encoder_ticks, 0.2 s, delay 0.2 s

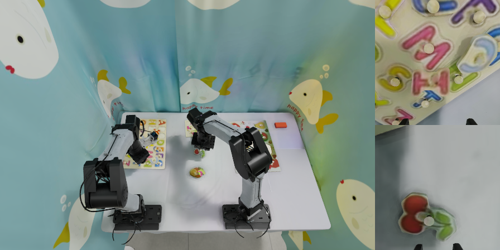R joints 31 109 76 -58 0 44, 290 -56 48, -3 -1 -100, -23 -97 2, 26. L joints 3 85 53 -58 0 48, 235 240 69, -1 0 -100, -71 -70 1, 50. Camera -115 18 930, 52 0 -85, -1 -100 0
2397,3293,2909,1390,2047,2549,26,2077,3019,2653,1383,2050,2589,50

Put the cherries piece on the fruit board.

2398,3332,2880,1465,2048,2549,26,2077,3019,2653,1383,2050,2589,49
